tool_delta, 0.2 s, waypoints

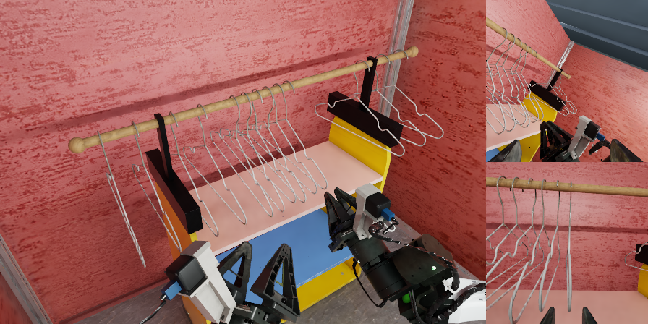R 157 449 521, -41 -38 83, 91 -5 42, 21. L 15 366 316, 39 -37 84, 68 -50 -53, 70. Camera 952, -2 57 82, 100 3 0

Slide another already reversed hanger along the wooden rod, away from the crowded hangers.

R498500504500500501499 L500500500500500500501
